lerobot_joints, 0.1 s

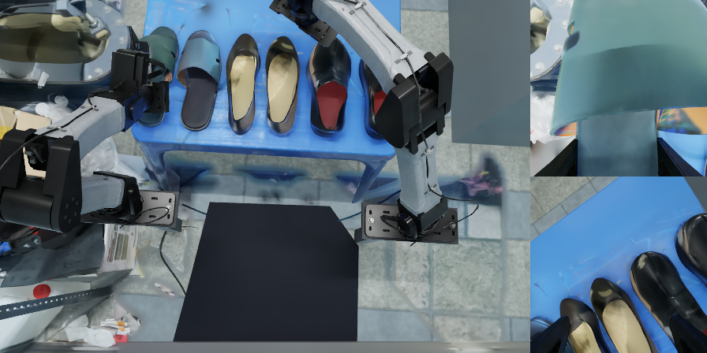R joints 40 124 121 -76 20 71, 389 -60 657, 36 -15 -92, -54 -84 -8, 92. L joints -7 76 24 -10 -7 -6, 269 297 508, 48 7 -87, 3 -100 -6, 66. Camera -104 4 1455, 20 1 -98, 6 -100 0
{"right_j1.pos": 40.0, "right_j2.pos": 123.8, "right_j3.pos": 120.6, "right_j4.pos": -75.7, "right_j5.pos": 20.2, "right_j6.pos": 71.3, "right_grip.pos": 100, "left_j1.pos": -7.4, "left_j2.pos": 75.7, "left_j3.pos": 24.3, "left_j4.pos": -10.4, "left_j5.pos": -7.3, "left_j6.pos": -6.4, "left_grip.pos": 72}

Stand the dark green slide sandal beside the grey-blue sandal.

{"right_j1.pos": 40.0, "right_j2.pos": 123.8, "right_j3.pos": 120.6, "right_j4.pos": -75.7, "right_j5.pos": 20.2, "right_j6.pos": 71.3, "right_grip.pos": 100, "left_j1.pos": -7.4, "left_j2.pos": 76.1, "left_j3.pos": 24.6, "left_j4.pos": -11.1, "left_j5.pos": -7.7, "left_j6.pos": -6.6, "left_grip.pos": 29}
